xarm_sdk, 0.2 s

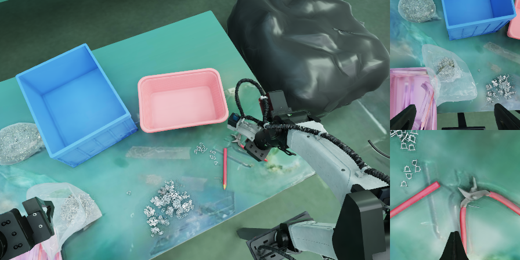R 282 -256 59, 20 18 -96, 51 -86 -6, 0. L 277 269 314, 47 -2 -88, -2 -100 2, 94. Camera 140 -11 749, 35 -15 -92, -41 -91 0
right.set_servo_cartesian([282.0, -256.3, 58.6, -176.6, -15.3, 29.8])
right.set_gripper_position(0)
left.set_servo_cartesian([277.3, 269.3, 314.3, 178.9, -28.0, -0.4])
left.set_gripper_position(850)

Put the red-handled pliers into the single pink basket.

right.set_servo_cartesian([284.5, -264.7, 40.1, -179.4, -17.0, 33.7])
left.set_servo_cartesian([277.3, 269.3, 314.4, 178.9, -28.0, -0.4])
